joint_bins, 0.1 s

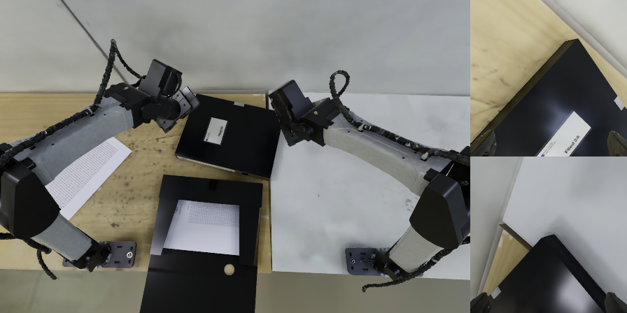R joints 40 115 86 -35 19 99, 402 -133 100, 54 2 -84, -75 -44 -49, 93. L joints -30 110 84 -37 -3 -65, 412 175 115, 43 -19 -88, 49 -77 40, 93. Camera 57 3 737, 33 2 -95, 2 -100 -2

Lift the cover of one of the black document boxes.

128 128 128 128 128 128 255 130 135 132 133 129 127 255
